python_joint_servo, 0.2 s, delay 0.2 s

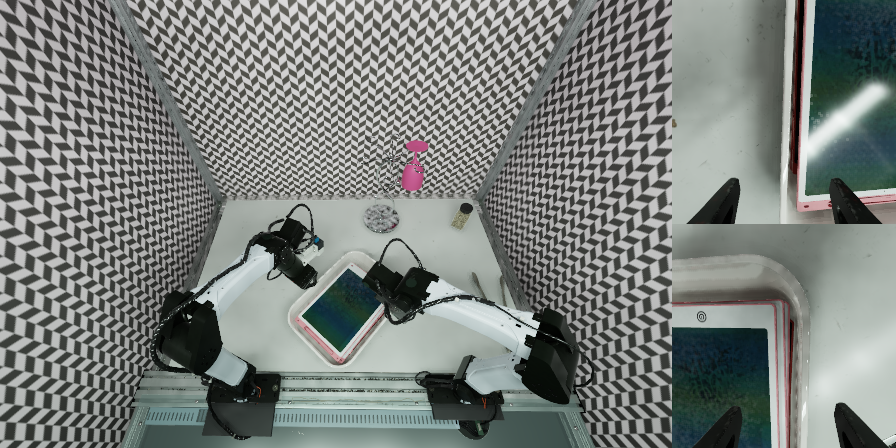R joints 53 80 62 -61 17 94, 202 -121 133, 33 -4 -94, -65 -74 -19, 56. L joints -25 89 70 -56 10 13, 281 138 133, 12 -28 -95, -64 -75 14, 56. Camera -119 24 907, 62 2 -78, 1 -100 -2
right.servo_j([0.925, 1.405, 1.080, -1.062, 0.297, 1.642])
right.gripper.move(0.056)
left.servo_j([-0.432, 1.553, 1.215, -0.975, 0.182, 0.229])
left.gripper.move(0.056)

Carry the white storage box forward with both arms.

right.servo_j([0.930, 1.408, 1.098, -1.111, 0.277, 1.660])
left.servo_j([-0.441, 1.568, 1.242, -1.029, 0.211, 0.246])
